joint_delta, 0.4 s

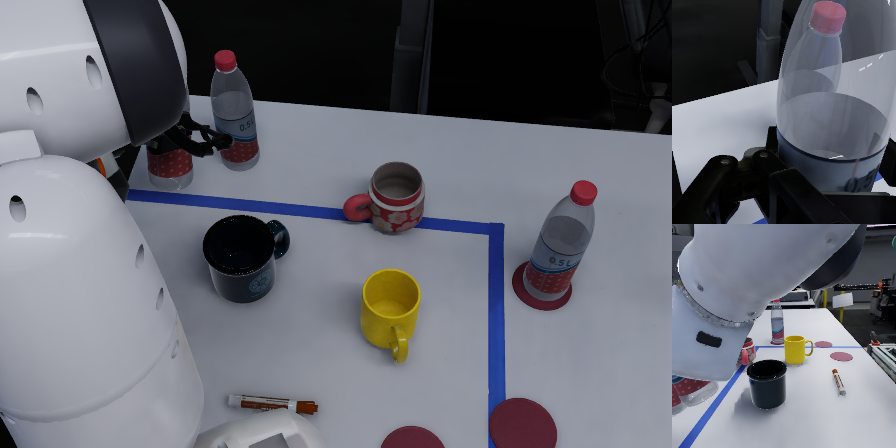R joints 32 19 -1 -127 -94 131 -47, 597 184 192, 74 -44 -51, -46 -88 9, 67. Camera -124 -132 938, 60 6 -80, 10 -99 0

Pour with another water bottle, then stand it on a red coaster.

R445384540456969549153460
